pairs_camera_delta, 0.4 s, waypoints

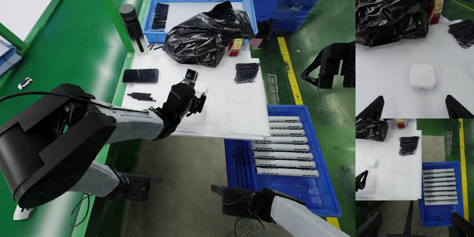R 306 -85 282, 9 -12 99, 99 6 -8, 95. L 60 -108 573, 40 -56 73, 90 38 -21, 84. Camera 549, -6 -37 -93

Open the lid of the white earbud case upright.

L: position x=+17 y=-17 z=-1 rotation rx=+6.7 ry=+3.6 rz=-0.2 grip=-1
